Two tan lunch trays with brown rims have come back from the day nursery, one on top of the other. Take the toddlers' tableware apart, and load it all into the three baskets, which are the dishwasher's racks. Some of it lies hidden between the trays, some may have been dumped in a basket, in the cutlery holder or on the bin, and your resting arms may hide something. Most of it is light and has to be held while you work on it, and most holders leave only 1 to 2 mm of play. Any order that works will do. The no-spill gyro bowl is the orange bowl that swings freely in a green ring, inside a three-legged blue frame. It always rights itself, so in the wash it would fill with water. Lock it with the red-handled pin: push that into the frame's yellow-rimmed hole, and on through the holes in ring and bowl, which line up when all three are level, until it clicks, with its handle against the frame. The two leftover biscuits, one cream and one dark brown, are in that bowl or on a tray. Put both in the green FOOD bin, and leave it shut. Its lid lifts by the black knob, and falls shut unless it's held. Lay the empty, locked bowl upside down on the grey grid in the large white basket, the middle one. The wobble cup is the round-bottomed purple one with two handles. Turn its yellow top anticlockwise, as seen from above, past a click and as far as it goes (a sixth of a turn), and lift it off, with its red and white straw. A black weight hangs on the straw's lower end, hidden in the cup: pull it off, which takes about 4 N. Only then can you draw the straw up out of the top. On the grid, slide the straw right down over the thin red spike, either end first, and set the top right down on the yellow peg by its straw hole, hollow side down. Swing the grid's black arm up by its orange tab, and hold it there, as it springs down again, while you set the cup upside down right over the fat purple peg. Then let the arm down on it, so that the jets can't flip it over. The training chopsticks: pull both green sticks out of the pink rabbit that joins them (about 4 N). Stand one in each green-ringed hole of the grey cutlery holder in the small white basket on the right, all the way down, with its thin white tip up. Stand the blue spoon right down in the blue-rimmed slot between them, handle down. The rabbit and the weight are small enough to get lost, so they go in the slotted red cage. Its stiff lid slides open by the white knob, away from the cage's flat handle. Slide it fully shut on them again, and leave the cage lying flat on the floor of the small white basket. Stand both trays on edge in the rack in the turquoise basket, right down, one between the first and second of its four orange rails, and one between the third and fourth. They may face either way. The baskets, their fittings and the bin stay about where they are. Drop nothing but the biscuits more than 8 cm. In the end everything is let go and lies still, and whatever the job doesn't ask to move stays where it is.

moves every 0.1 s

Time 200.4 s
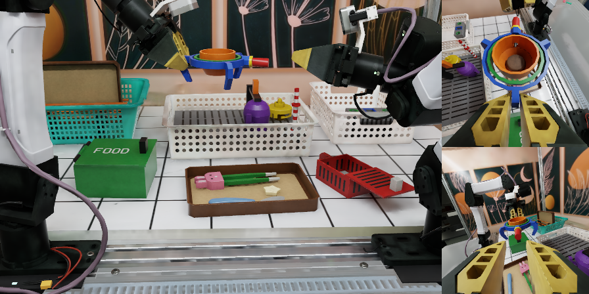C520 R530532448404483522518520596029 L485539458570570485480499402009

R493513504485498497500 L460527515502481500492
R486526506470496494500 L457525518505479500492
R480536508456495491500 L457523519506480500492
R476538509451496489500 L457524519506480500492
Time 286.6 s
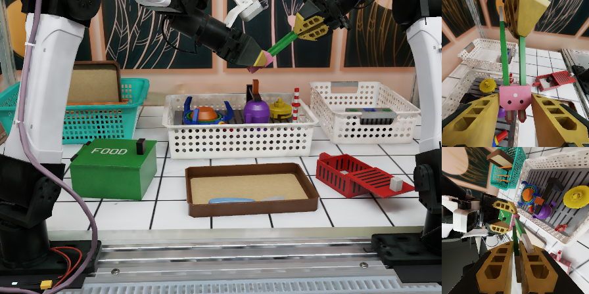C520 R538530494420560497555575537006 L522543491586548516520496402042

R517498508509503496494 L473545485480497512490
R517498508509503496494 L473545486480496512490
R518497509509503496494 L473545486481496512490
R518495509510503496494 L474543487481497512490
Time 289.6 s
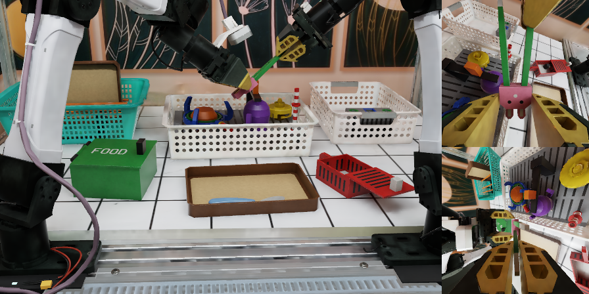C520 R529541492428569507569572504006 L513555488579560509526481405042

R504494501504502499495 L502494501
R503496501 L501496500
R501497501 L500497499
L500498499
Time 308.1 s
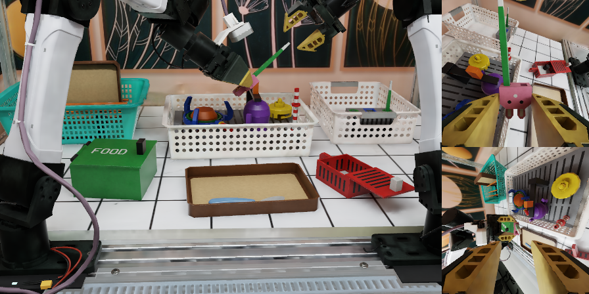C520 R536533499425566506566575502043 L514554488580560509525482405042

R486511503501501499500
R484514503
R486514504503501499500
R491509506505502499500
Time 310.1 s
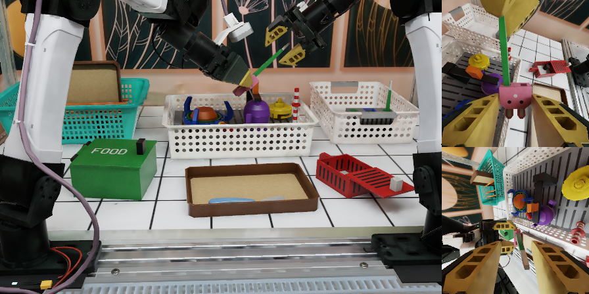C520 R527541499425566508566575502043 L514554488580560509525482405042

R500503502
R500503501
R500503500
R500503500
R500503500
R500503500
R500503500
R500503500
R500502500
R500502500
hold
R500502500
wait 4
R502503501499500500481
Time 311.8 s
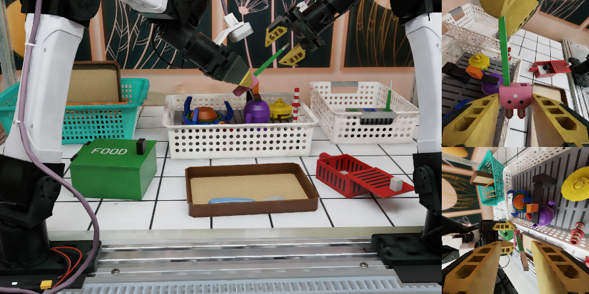C520 R527541499425566508566575502039 L514554488580560509525482405042

R503504502499500500481
R503504502499500500465
R502504501499500500475
R502504501499500500492
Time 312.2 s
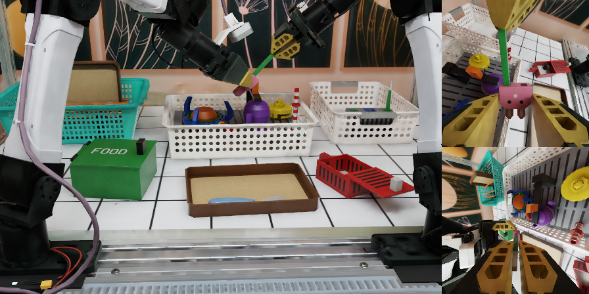C520 R527541499426566508567575502006 L514554488580560509525482405042

R501503501499500500495
R501503500499500500495
R501503501499500500495
R501503501
R501503500
R501502499501501500495
R500501497503503500495
R504497500505504500495 L497505499498499501490
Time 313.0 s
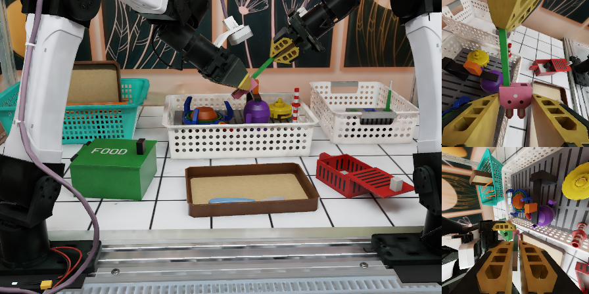C520 R527543499424565507565576501006 L513556488578562509526480406042

R508488504508505499495 L496507499497499502490
R511480508509504498495 L495507498496498503490
R513477510510505498495 L494512497494498504490
R516474512511505498495 L493514495493497506490
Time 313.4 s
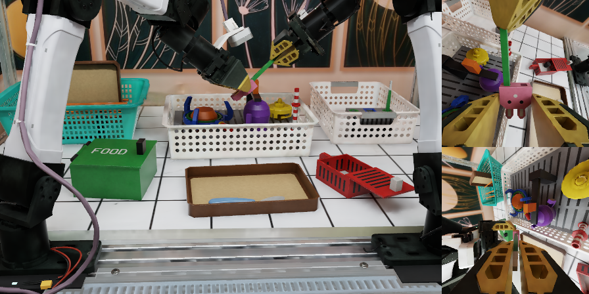C520 R527544499424565508565576500006 L513557487578562508527479406042

R517472514512505498495 L493517494491497507490
R517471514512505498495 L493517493491497507490
R518470514513505498495 L492518493490497508490
R518470514513505498495 L490521491489496509490
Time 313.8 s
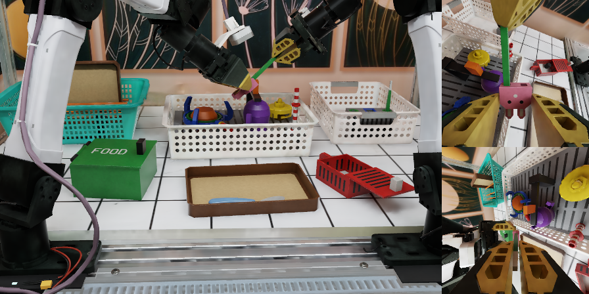C520 R528543500424564510565576500006 L513556488577563509527480406042

R518470514513505498495 L490523490488496509490
R518468514513504498495 L490522490488497509490
R515467512513503498495 L492518490489498507490
R509469508512502499495 L494514493492498506490
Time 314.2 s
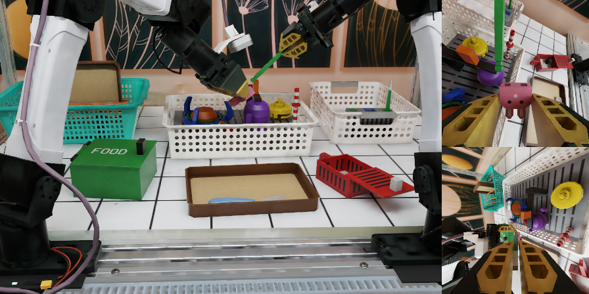C520 R532541503425564515565576501006 L511560487574567506530475408042

R506476503509501499495 L495511494494498504490
R505479501508501499495 L496509496495498504490
R504479501508501499495 L496508496495498503490
R504479501508501499495 L496508496496498503490
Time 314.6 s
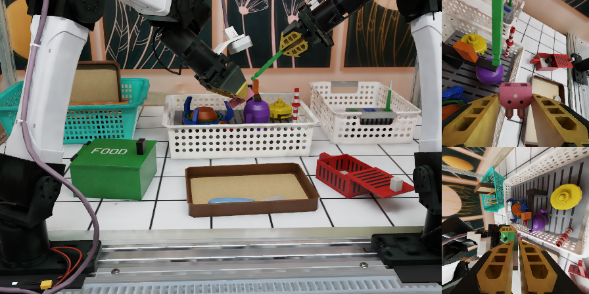C520 R532540504425564516565576501006 L511561486573568505531474409042

R505479501508501499495 L496508497496498503490
R504479501507500499495 L496507497496499503490
R503480501507500499495 L497507497497499502490
R502486500505500500495 L498505498
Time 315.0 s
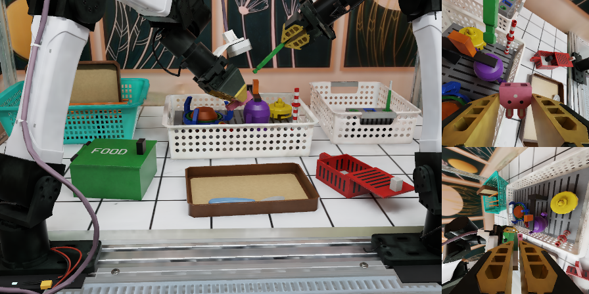C520 R533535505426564520566575506006 L510562486571570504533472410042

R501495497
R500502498
R500506500
R500507500
R500507500
R500507500
R500507500
R500507500
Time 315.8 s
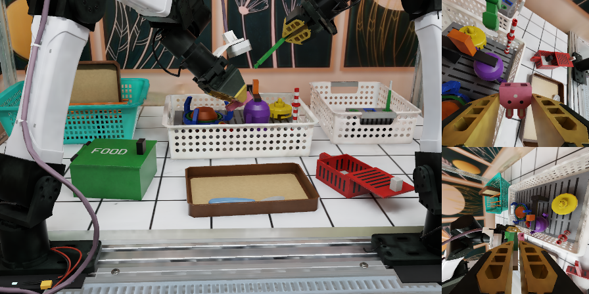C520 R533533504426563522566575508006 L510562486571570504533471410042

R500506500
R500505500
R500504500
R500504500
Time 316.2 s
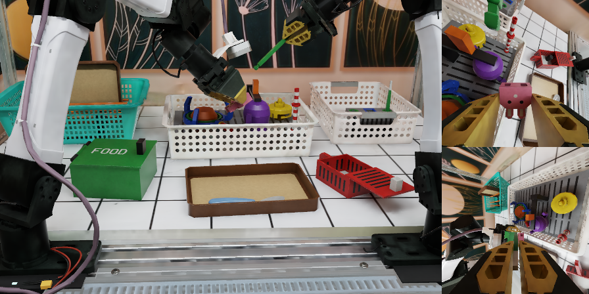C520 R533534504426563521566575507006 L510563485571570503533471410042

R500503501
R499502501
R499502501 L501498501
R499502501 L501498501
R523506512508501489495 L501498501
R546510523516501478495 L500498501
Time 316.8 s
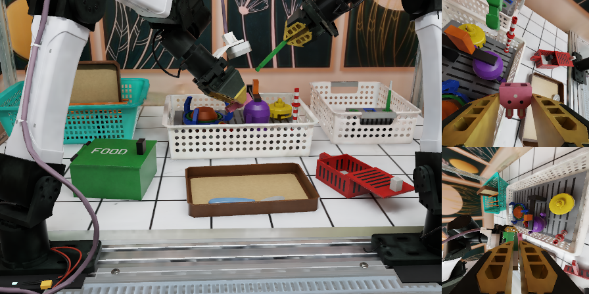C520 R536535505428566523569572508006 L510563485571570503533471410042

R571514532522499465495 L501498501
R584513536526497456495 L501498501
R588513532523491451495
R589516527518488448495
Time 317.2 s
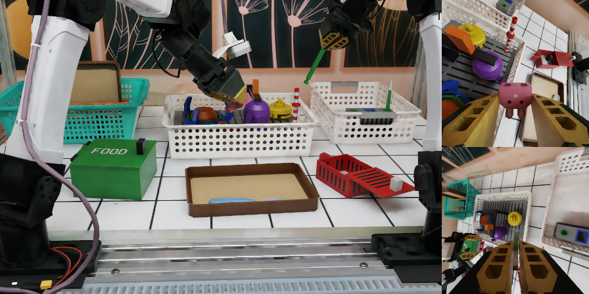C520 R560540516457582539590537522006 L510563485571570503533471410042

R575519522512488455495
R561522516508490463495
R537524508504493476495 L500498501
R519527505503495485495
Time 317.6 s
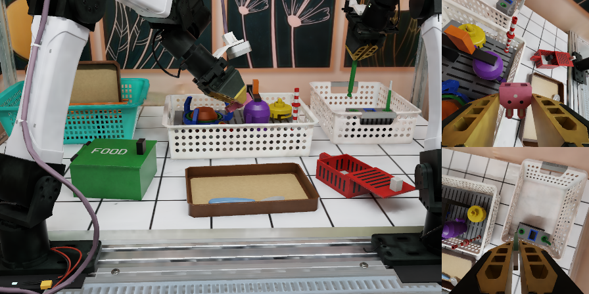C520 R577549519481590539595506532006 L510563485571570503533471410042

R509518505503497492495
R505501508506499495495
R503487512508500497495
R503487510507500497495
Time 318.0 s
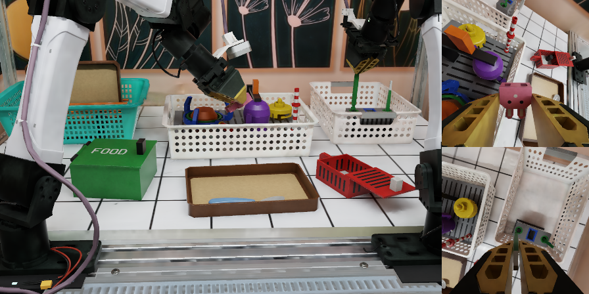C520 R578555518483591537594504534006 L510563485571570503533471410042

R502487507506500497495
R502487507506500498495
R501488506505500498495
R500489505505500499495
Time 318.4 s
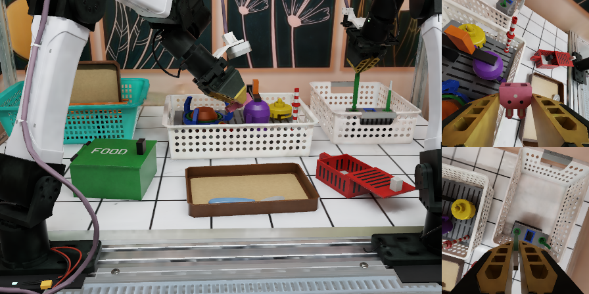C520 R579555520485591539594501534006 L510563485571570503533471410042

R500489503504500499495
R499490502503500500495
R499491500
R499491500
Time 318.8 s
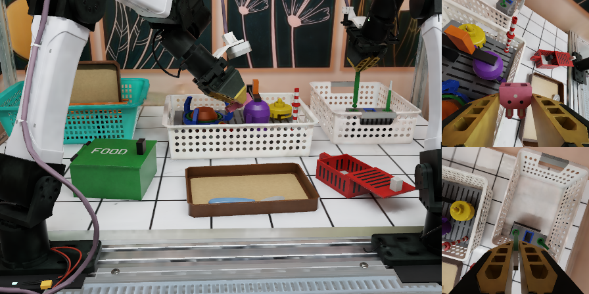C520 R579554520485590540594500534006 L510563485571570503533471410042

R499492500
R499494500
R499498499
hold
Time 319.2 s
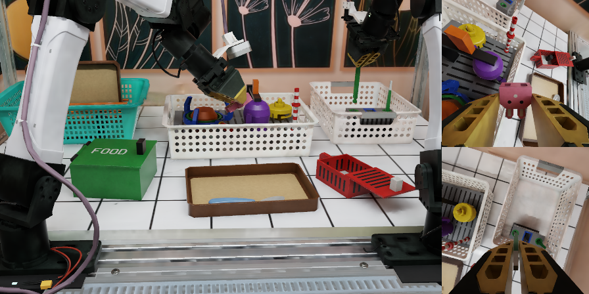C520 R579552521485589543594499534006 L510563485571570503533471410042

R499502499
R500502499
R500502499
R500502499
R499502499
R499502499
R499502499
R499503498
R500503498
R499506498
R499509498497500500495
R499511498497500500495
R500511498497500500495
R500511499497500500495
R500514499496500500495
R500517500495500500495
R500520500495500500495
R500522501494500500495
R500525502494500500495
R500528502493500500495
R500529502494500500495
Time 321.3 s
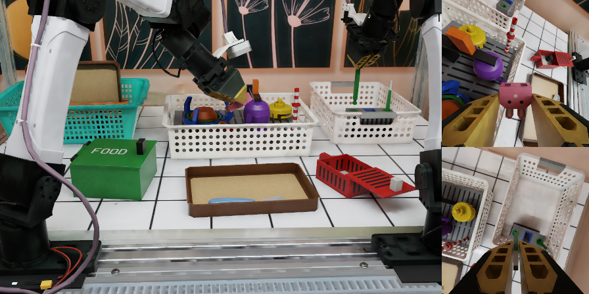C520 R579553521485590541594500534006 L510563485571570504533471410042

R500529501496500500495
R500529500
R500531499498500500495
R500526501
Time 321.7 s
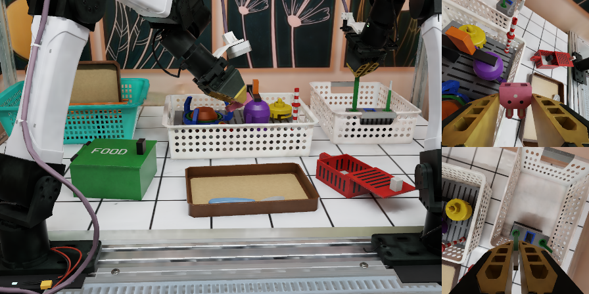C520 R579559520485591539594501534006 L510563485571570504533471410042

R501522500501500500495
R501516500503500500495
R500514500504500500495
R499510500504500500495
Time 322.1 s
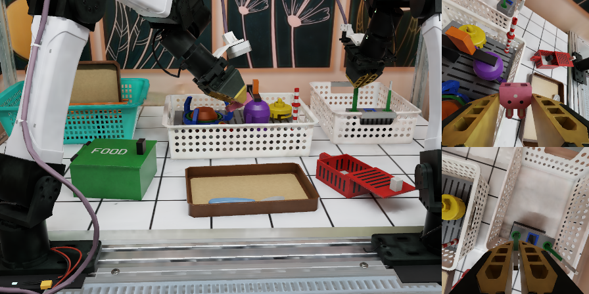C520 R579564520485591540594501534006 L510563485571570504533471410042

R500509500504500500495
R500509501503500500495
R500510501
R500510502
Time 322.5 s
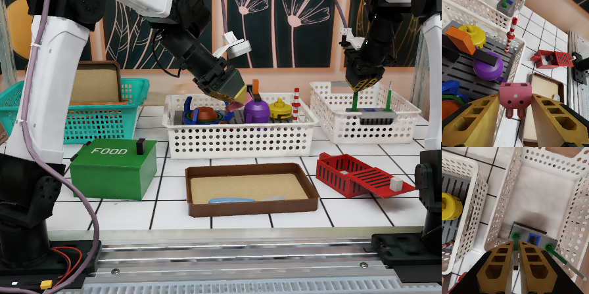C520 R579566519485590541594500534006 L510563485571570504533471410042

R500511501
R500512501
R500513501
R500513501
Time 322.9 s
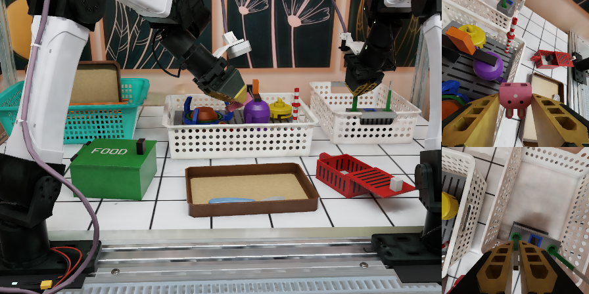C520 R579569519485590541594500534006 L510563485571570504533471410042

R499512502
R499510501
R500508501
R500507500
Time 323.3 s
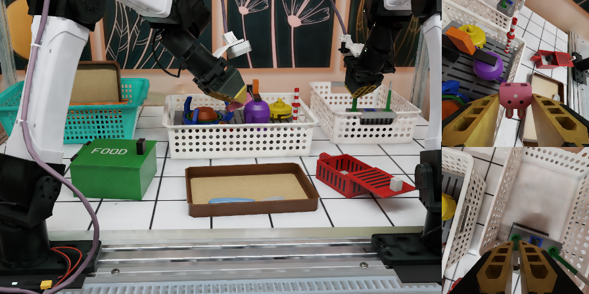C520 R579570520485590542594500534006 L510563485571570504533471410042

R500507500
R499507500
R500507500
R500505500
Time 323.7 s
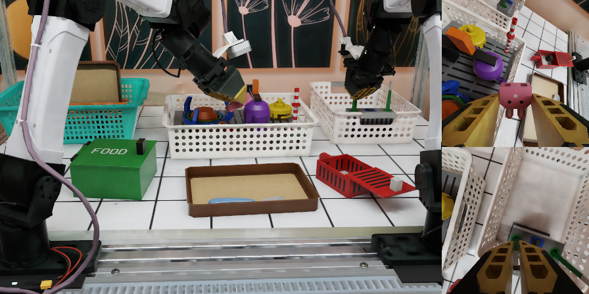C520 R579571520485590542594500534006 L510563485571570504533471410042

R500502500
R499502500
R499502500
R500502500
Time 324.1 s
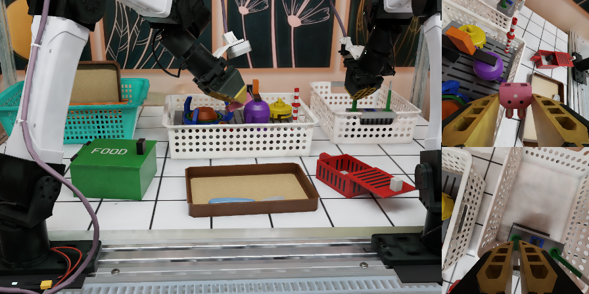C520 R579571520485589542594499534006 L510563485571570504533471410042

R500502500
R500502500
R500502500
R500502500
hold
R499502500
hold
R500502500
R500500500
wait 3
R500500500500500500515 L512500491500500505490
R500500500500500500515 L523499482500500510490
R500500500500500500512 L525500480499499511490
R502495494 L528508476498499513490
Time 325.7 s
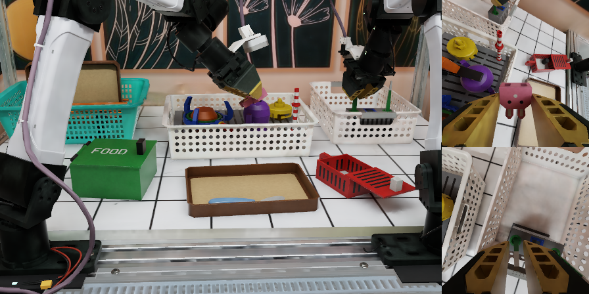C520 R579571520485589543594499534019 L519559481570572504530476408042

R503491489 L524518479496497515490
R504487484 L524524481496496516490
R506476481 L528531481496496516490
R507467480500500500500 L529544482495495518490
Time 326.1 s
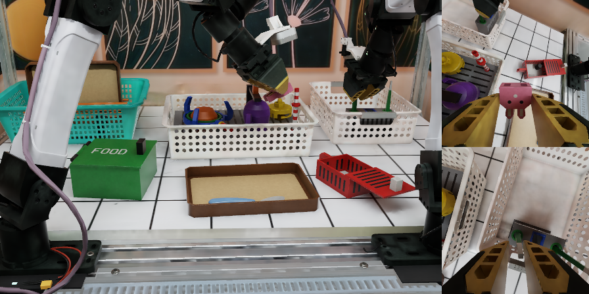C520 R579571517485590542594500534019 L529555475567574506530481407042

R508465478 L527552483495495519490
R509467472498499500500 L526551485497493519490
R510467469498498501500 L526547486500493518490
R511466467499497501500 L526544487502492516490
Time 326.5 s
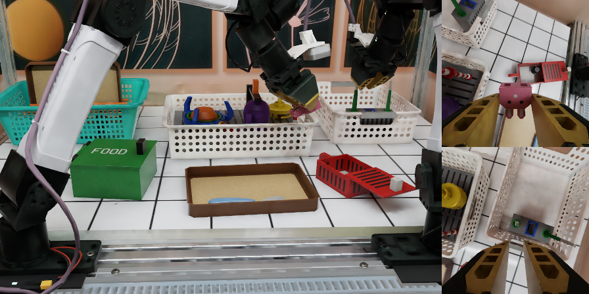C520 R582561511485589543594499534019 L543561468559580507532485406042

R512481461498496501500 L527544487504492515490
R512497454496495501500 L527546488505491515490
R511511449494494502500 L528545491506491514490
R511513451495494502505 L524543494506491512490
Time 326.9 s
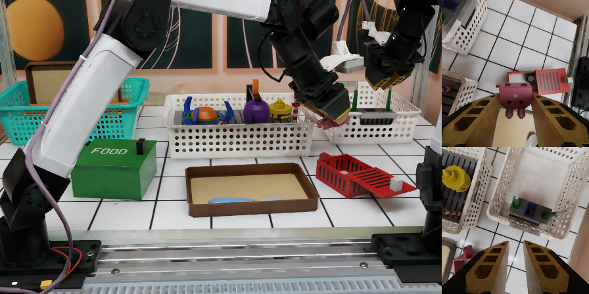C520 R587561499483590541593501536020 L556565461555583513534492406042

R511510453498495501505 L517541497505491511490
R510507456500495501500 L512539499505492511490
R510506460501495500500 L505535504504493510490
R509505466502496500500 L499533505503494509490
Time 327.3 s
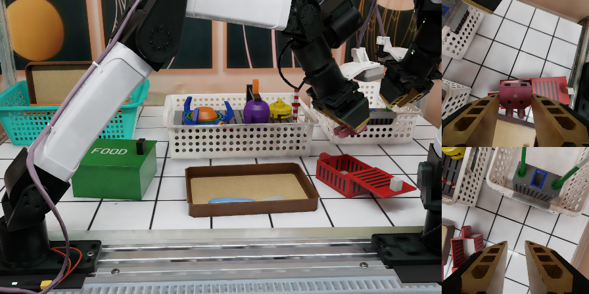C520 R590566486482591537592503538024 L562568458553583517537496407042

R508505471502496500500 L494533506501494509490
R506503476502497500500 L493533506501495509490
R504500484503497500500 L493532505500495509490
R503499487503498499500 L494532505500496509490
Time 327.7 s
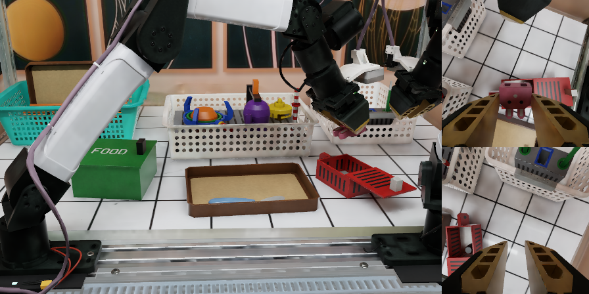C520 R593569477482591537592502540024 L561570459550584520539498408042

R502499488 L494529503500497508490
R502499488 L495520501500498506490
R503498489 L496507499500499503490
R503498490 L498501498
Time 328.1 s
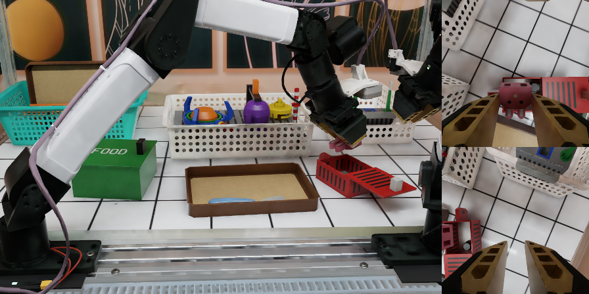C520 R593570473483591537592501540024 L560576460545587521542500409042

R502499490 L498500498
R501499490 L498500498
R500498491500499500500 L498500499
R500497494
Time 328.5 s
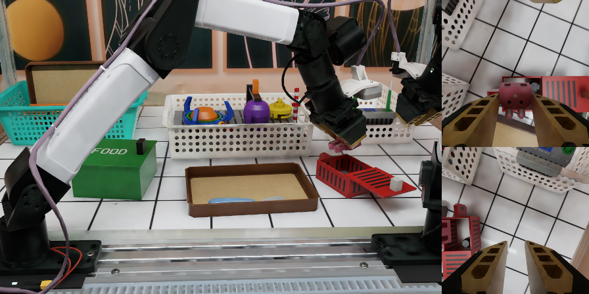C520 R594571471483591537592501540024 L560576460545587521542500409042

R500496496
R500496496
R500497496
R500496496
R500497496
R499498496
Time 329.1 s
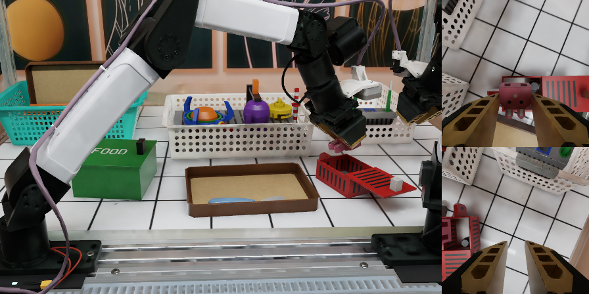C520 R594570471483591539591499541024 L560576460545587521542500409042

R498499496
R498500497
R499500498 L500498500
L501498500
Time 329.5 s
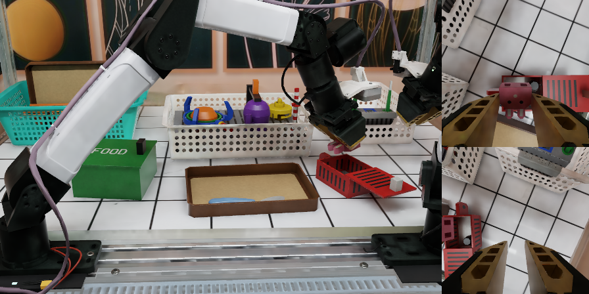C520 R594570470482591537591501541024 L560577460544587521542500409042

L501497500
L500497500
L501497500
L500498500
L500497501
L500497500
L501497500
L501497501
L501497501
L501497501
L501497500
L501497500
L501497501
L501497500
L502503500
L503508500501499499490
L503509500
L504512500
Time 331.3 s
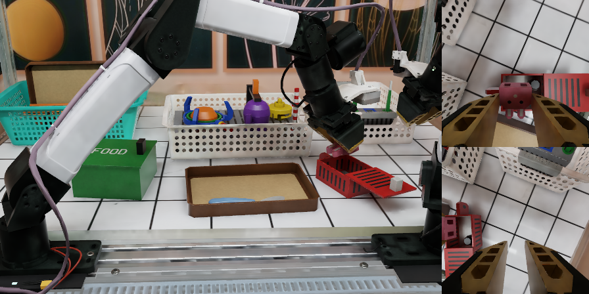C520 R594570470482591537591501541024 L559578459543588520542500409042

L506510500
L507510501501499497490
L507511501
L507511501
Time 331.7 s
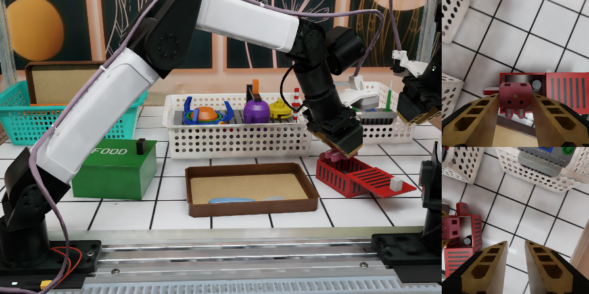C520 R594570470482591537591501541024 L559581459543588520542500409042

L507512500
L506511500
L506508500
L507504501
